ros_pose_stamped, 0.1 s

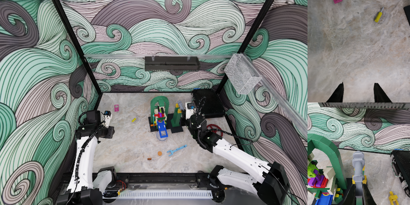R 331 -129 260, 95 18 -25, 18 -98 0, 10. L 233 323 189, 46 -6 -88, -14 -99 0, 45. Camera -126 57 887, 64 0 -76, 0 -100 0
right_pose: {position: {x: 0.3305, y: -0.1288, z: 0.2605}, orientation: {x: -0.787, y: -0.073, z: -0.610, w: 0.057}}
right_gripper: {position: 0.0104}
left_pose: {position: {x: 0.2327, y: 0.3233, z: 0.1888}, orientation: {x: 0.968, y: -0.067, z: 0.240, w: 0.015}}
left_gripper: {position: 0.0448}

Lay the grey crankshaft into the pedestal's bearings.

right_pose: {position: {x: 0.3312, y: -0.1297, z: 0.2576}, orientation: {x: -0.789, y: -0.068, z: -0.607, w: 0.058}}
right_gripper: {position: 0.0000}
left_pose: {position: {x: 0.2333, y: 0.3237, z: 0.1890}, orientation: {x: 0.968, y: -0.066, z: 0.241, w: 0.015}}
left_gripper: {position: 0.0458}
